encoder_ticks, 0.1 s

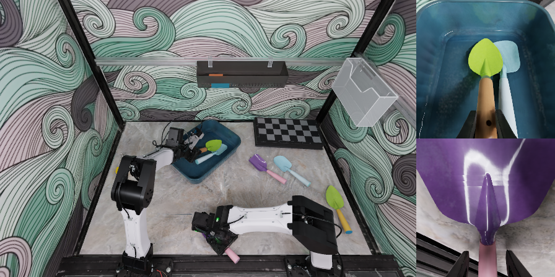R joints 77 112 73 -54 -2 33, 78 20 22, -4 -4 -100, 66 -75 0, 44. L joints -13 114 73 -6 24 23, 478 120 78, 51 -54 -67, -71 -70 2, 23. Camera -127 75 884, 65 -1 -76, -1 -100 0
2923,3318,2879,1430,2020,2428,44,1903,3349,2881,1980,2320,2305,23

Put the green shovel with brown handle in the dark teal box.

2923,3330,2881,1438,2019,2428,44,1905,3354,2861,2014,2322,2306,0
